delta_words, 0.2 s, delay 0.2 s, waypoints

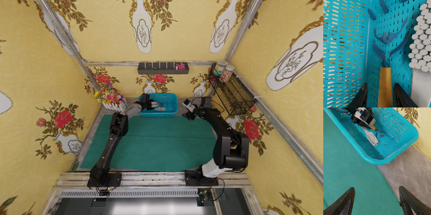R 181 627 479, -55 64 54, 61 -13 78, 67. L -82 771 681, 44 67 59, 6 64 -77, 44. Camera 805, -1 77 64, 100 1 0

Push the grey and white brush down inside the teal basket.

R left 1 tipaway 0 open 1 L left 4 up 39 near 10 tipnear 1 open 8
